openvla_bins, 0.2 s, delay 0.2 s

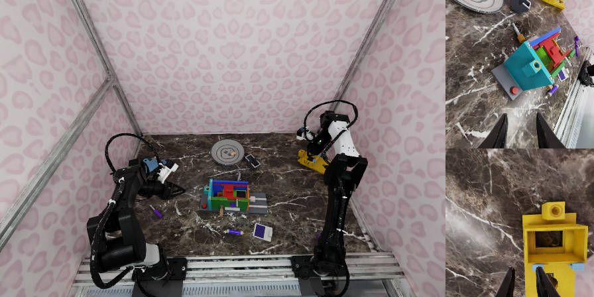R 452 25 989, -9 57 81, 72 -53 45, 20. L -174 172 793, 77 22 60, 60 7 -80, 33. Camera 874, 0 -66 -75

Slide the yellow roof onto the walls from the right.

128 128 127 128 128 128 56 129 128 129 128 128 128 92
